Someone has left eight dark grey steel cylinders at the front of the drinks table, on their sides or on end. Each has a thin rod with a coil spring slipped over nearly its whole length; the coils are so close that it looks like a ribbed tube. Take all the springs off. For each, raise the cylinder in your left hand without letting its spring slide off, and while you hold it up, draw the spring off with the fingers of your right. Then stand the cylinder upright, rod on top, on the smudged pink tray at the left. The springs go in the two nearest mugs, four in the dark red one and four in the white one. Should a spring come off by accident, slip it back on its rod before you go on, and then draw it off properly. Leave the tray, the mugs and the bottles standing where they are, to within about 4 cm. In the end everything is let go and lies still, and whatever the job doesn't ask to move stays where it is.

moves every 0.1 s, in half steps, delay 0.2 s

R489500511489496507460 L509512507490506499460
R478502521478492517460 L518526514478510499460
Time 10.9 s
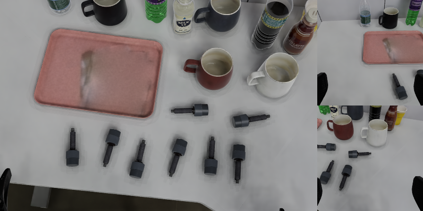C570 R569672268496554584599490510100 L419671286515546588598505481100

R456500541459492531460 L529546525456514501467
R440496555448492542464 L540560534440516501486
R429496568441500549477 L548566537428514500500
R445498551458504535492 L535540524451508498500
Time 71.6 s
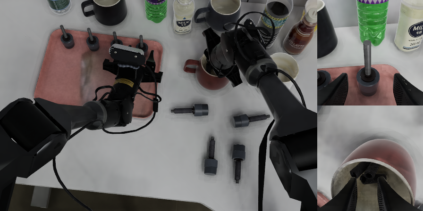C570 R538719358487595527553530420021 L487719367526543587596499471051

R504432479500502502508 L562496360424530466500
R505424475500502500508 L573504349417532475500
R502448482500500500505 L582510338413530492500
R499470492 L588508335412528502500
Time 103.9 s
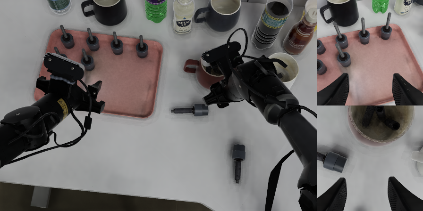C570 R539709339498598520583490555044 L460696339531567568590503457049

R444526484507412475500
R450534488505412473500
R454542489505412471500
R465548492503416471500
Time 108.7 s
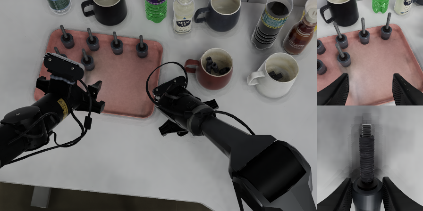C570 R524732327525597504587475542032 L460696339531567568590503457049

R493498505
R494498503502500500514
R494498503502500500513
R494498503502498500508
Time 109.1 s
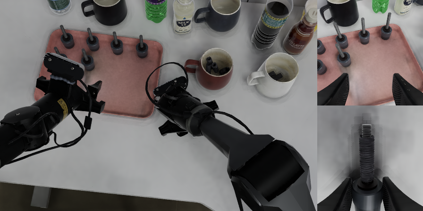C570 R524732327525597505588475541035 L460696339531567568590503457049

R492498501
R492498501
R494498501
R492472499
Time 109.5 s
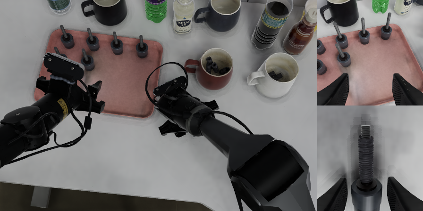C570 R523732328526596505587474541043 L460696339531567568590503457049

R490444499
R488426499
R491416495
R495438493
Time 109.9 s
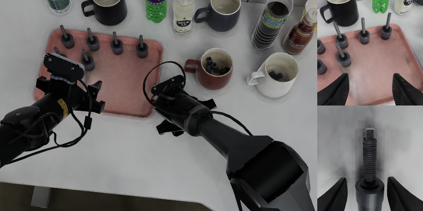C570 R522728328525596506587474541043 L460696339531567568590503457049

R499462492
R503480494
R503484494
R502484496
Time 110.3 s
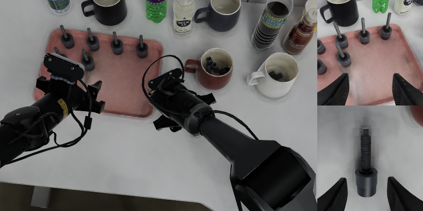C570 R521722328525596507587474541043 L460696339531567568590503457049

R502486498
R502490500
R500496500
hold
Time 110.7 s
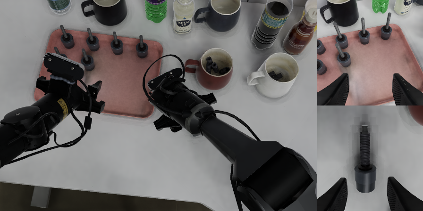C570 R521720328525597506587474542043 L460696339531567568590503457049

hold
hold
R507488507503510508486
R514478517508520515486
R526458531515538528493 L522508496492492497493
